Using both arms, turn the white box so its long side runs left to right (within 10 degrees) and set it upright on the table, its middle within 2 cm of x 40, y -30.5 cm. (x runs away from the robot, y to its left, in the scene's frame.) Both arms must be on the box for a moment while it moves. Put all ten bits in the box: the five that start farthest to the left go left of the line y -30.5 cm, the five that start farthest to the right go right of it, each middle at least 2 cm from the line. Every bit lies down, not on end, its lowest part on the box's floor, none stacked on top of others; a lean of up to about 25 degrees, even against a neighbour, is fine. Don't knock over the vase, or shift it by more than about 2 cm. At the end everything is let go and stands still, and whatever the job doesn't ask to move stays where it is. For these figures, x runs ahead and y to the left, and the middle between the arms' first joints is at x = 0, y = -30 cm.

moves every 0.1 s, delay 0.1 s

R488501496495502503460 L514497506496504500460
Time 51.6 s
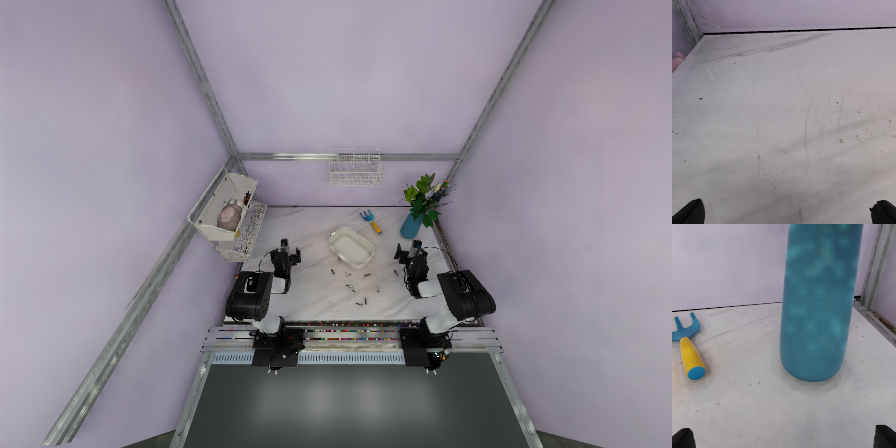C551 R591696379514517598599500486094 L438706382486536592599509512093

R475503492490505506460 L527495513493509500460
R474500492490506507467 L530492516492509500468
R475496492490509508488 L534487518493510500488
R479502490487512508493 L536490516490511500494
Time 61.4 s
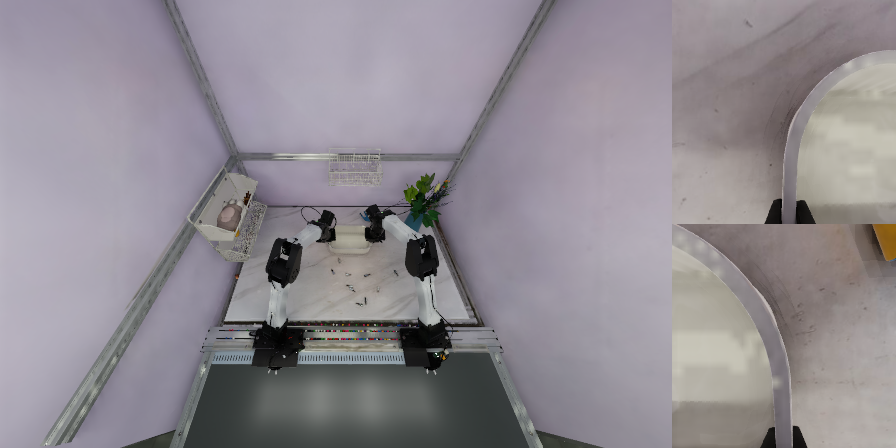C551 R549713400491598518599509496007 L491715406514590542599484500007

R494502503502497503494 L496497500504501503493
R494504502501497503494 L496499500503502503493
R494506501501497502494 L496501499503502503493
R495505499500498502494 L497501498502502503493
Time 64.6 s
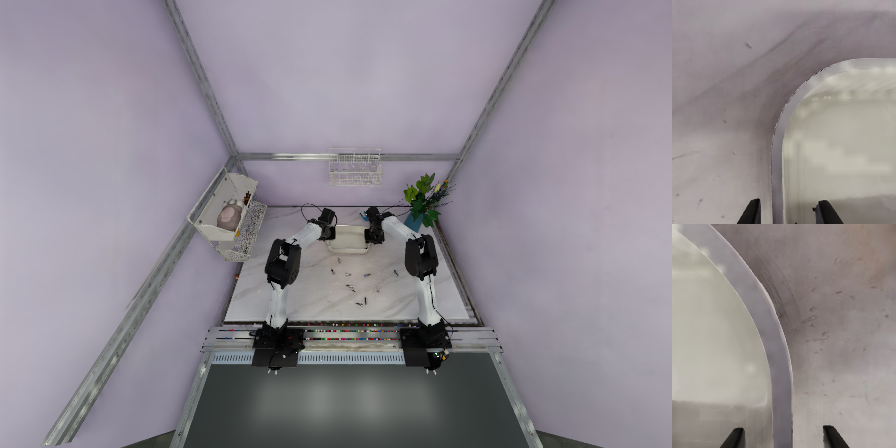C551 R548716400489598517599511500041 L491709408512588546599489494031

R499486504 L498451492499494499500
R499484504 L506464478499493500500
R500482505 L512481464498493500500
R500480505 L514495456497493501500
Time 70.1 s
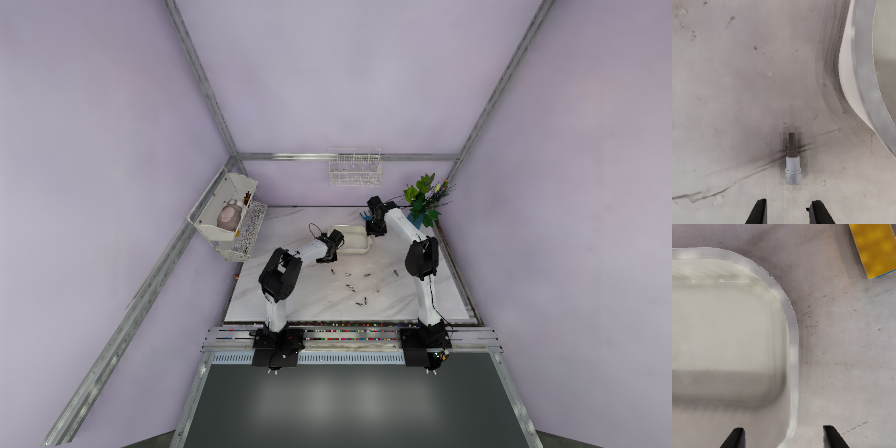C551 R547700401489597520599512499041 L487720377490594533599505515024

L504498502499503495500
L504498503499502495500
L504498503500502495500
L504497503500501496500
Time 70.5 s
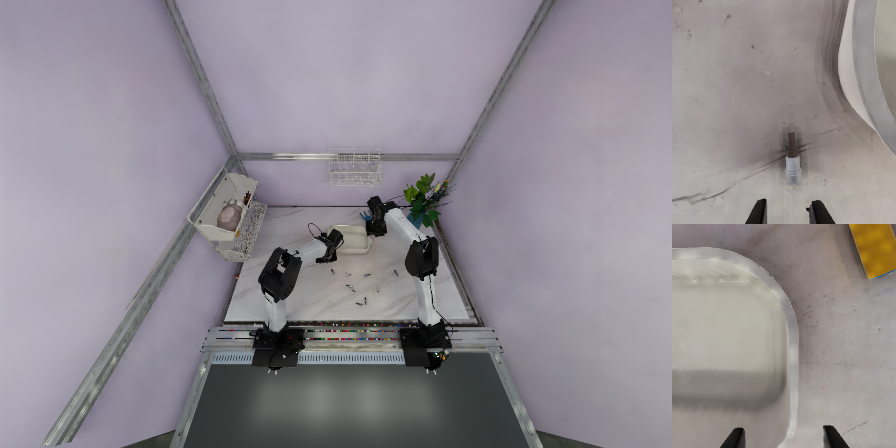C551 R547700401489597520599512499041 L487720377492594532599504514024

L504497503501501496500
L504497503501501496500
L504497503501501496500
L503496503501501497500
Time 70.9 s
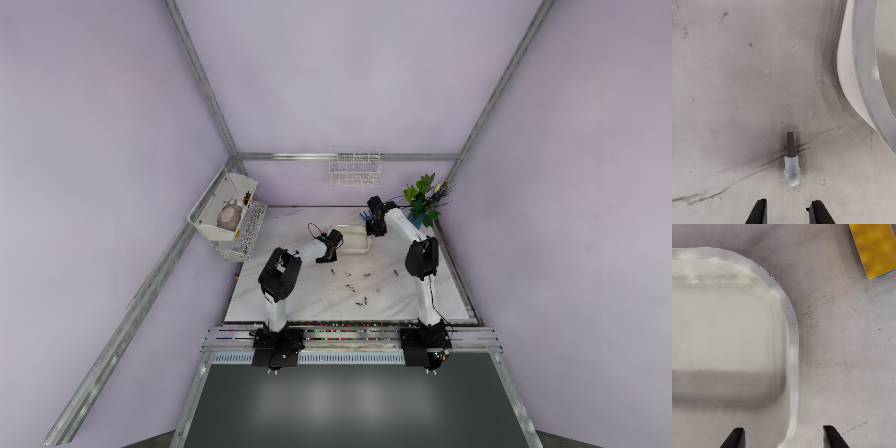C551 R547700401489597520599512499041 L487720377493595532599503514024

L503496503
L502496502
L502496502
L501496502
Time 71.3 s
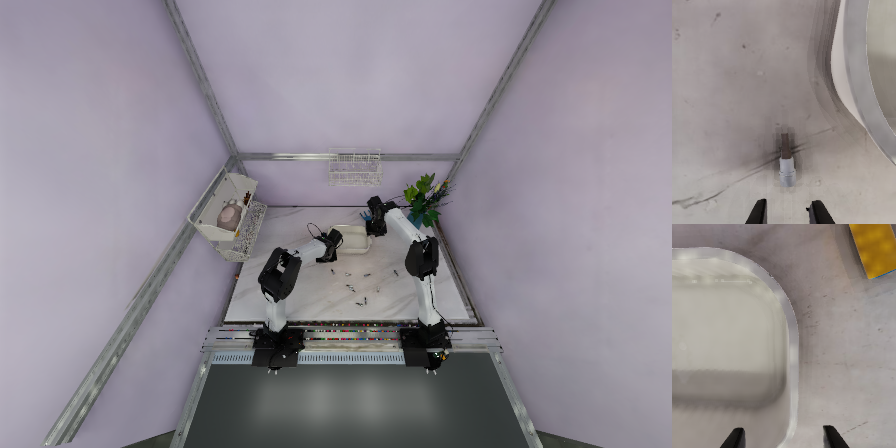C551 R547700401488597520599512499041 L488720378495595532599501513024

L500496501
L500496501
L500496501
L500496501
L500497501
L500498501
hold
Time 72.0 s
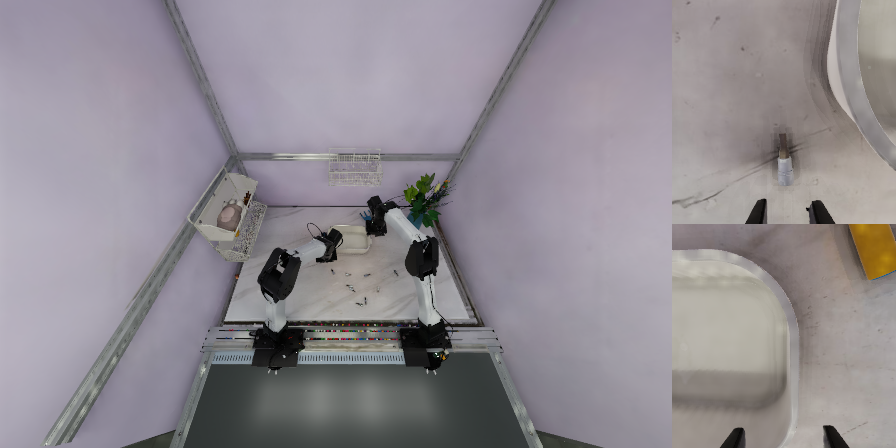C551 R547700402488597520599512499041 L488720378495595532599501513024

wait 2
L499505504500499500500
L498510506500498500500
L498511506
L499515505
L499519503499498501500
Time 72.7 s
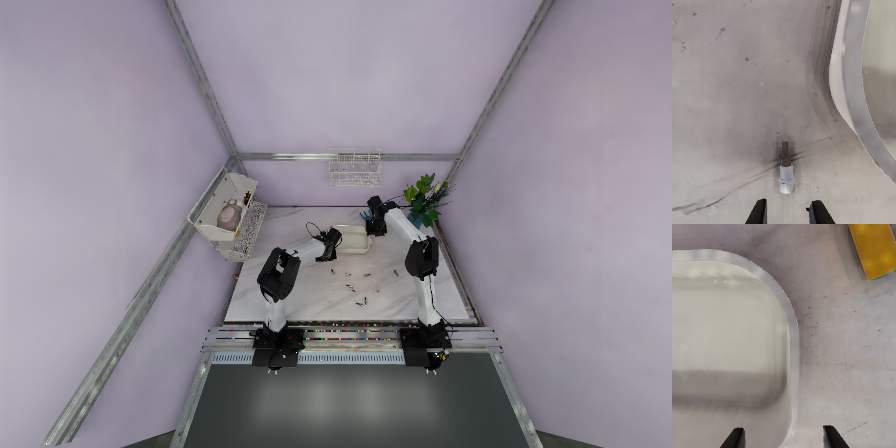C551 R547700402488597520599512499041 L487719379496594534599499514024

L499522501498498501500
L498523499497498502500
L497524497496499502500
L497525496496499502500
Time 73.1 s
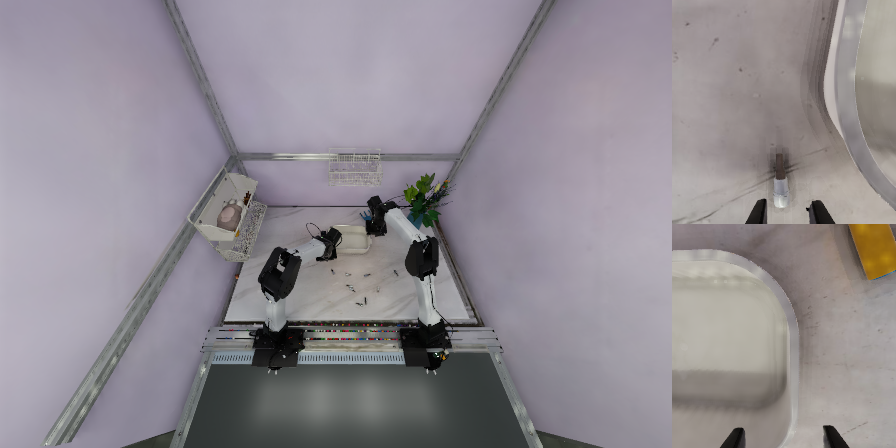C551 R547700402488597520599512499041 L488720381497594535599498515024

L497526495496499502500
L497524495496499502500
L498521495496499502500
L498518495497499502500
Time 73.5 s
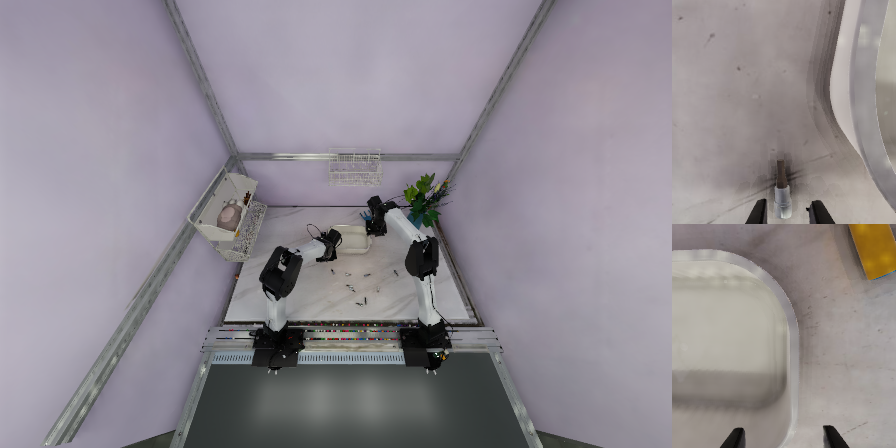C551 R547700402488597520599512499041 L488723381496594535599498515024

L498517495497499502500
L497518495496499502500
L497517495496499502500
L497515495497499502500
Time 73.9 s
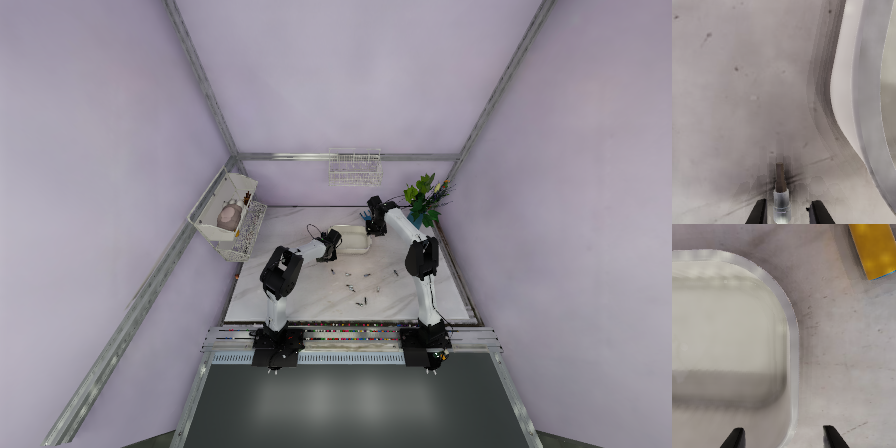C551 R547700402488597520599512499041 L488724381496594534599499515024

L498509496
L499503499
L499503499
L499503499
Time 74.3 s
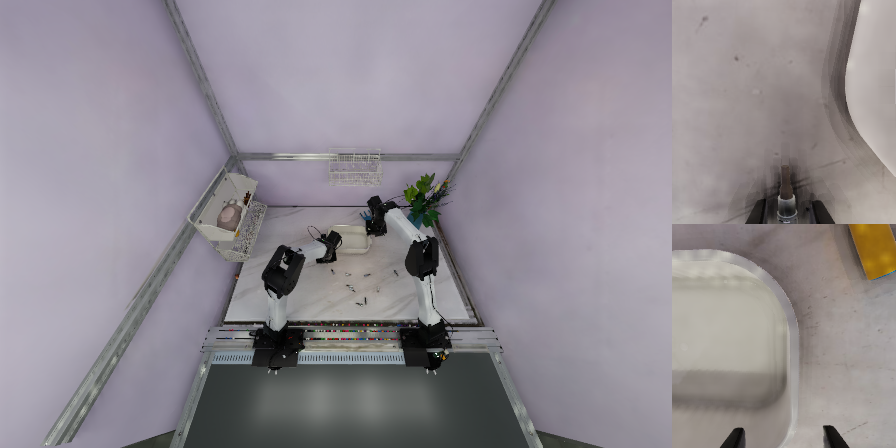C551 R547700402488597520599512499041 L487726380495594533599500515024

L499503499
L499503499
L499503499
L499503499
L499503499
L499503498
L499503498
R507503490500498499483 L500502499499500501476
R514506481500496499483 L500501500499500501476
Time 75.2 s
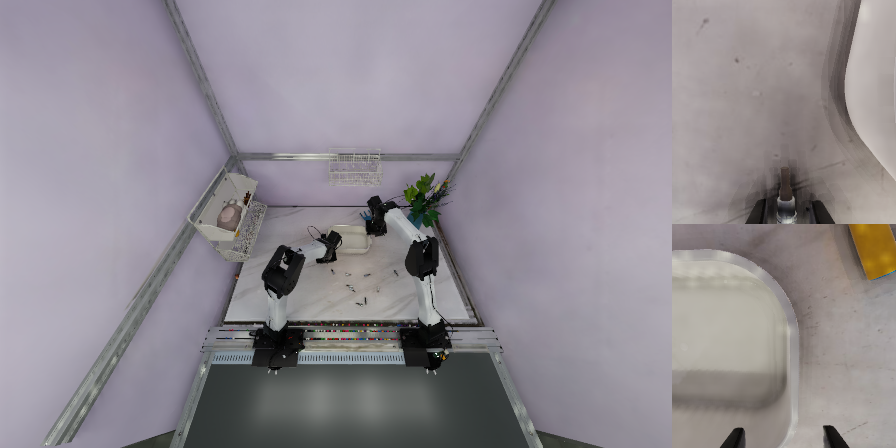C551 R547700402488597520599512499038 L487726380494594533599500516017

R521510470499495498490 L502501500498500500490
R524512468500494498500 L502501499498500499490
R518510482501495499500 L502501500498500499490
R516512485501495499500 L502486500498502500490
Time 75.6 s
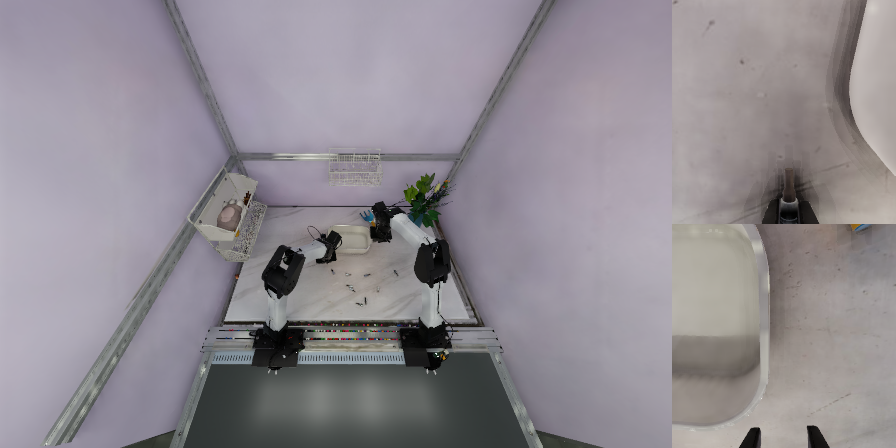C551 R553701391489598518599510502025 L487726381494594534599501516010

R515513485502494500500 L502471500498503500490
R517515479500494499500 L502461500499503499490
R517513478500495499500 L500450507500505498490
R515510483501495499500 L498442512501506498490
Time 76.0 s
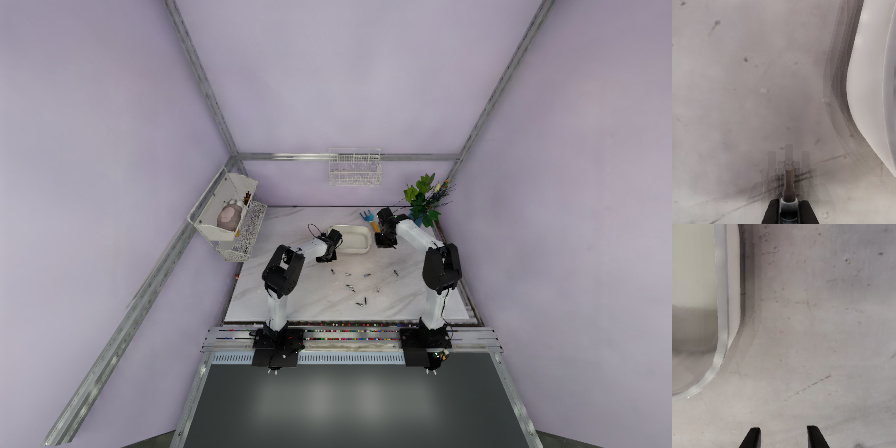C551 R558703385490598519599509506025 L487724380493595530599503516010

R515513480500494499500 L496435517502507498490
R511512486499495499500 L497445512503506498490
R511512485499495500500 L503454515502507498490
R512512484499495500500 L508461521500508499490
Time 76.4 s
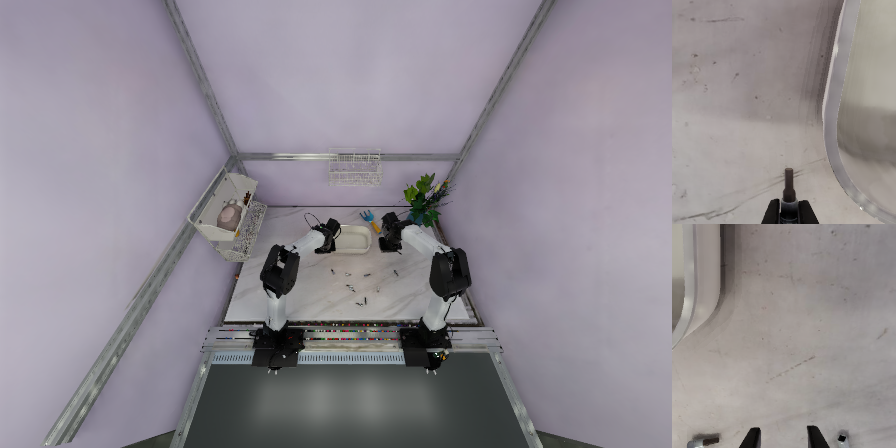C551 R562704380490597520599509510025 L486712386494595531599502513010

R514514479498495499500 L513461531501508498490
R514513479498495499500 L521474531500509499490
R513513480499494499500 L526486522497509501490
R512513481499494499500 L528492516497509501490
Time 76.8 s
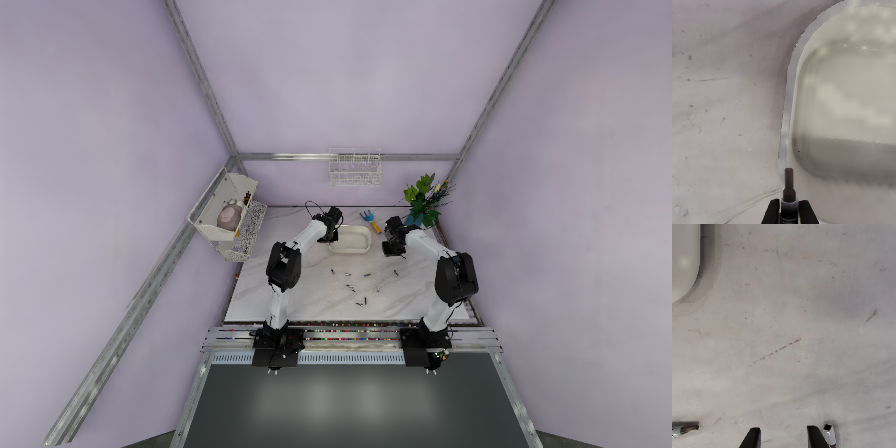C551 R566706375490598520599507513025 L491703397498594534600499508010

R513513480498494499500 L529498516497509500490
R514514479498493499500 L531502515498511500490
R515516477498493499500 L525509514499511500490
R514516477498492499500 L517516511499512500490
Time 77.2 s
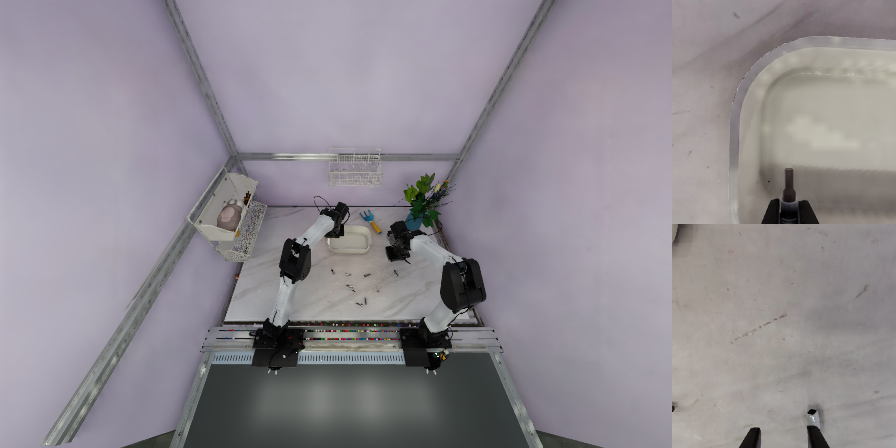C551 R570707369491598520598506518025 L499706405499595532600501502010

R512516479498492499500 L510517506499510499490
R510516481498492499500 L509513510501508498490
R510517482498492499500 L508511511502506497490
R509517482498492500500 L507512511502505498490
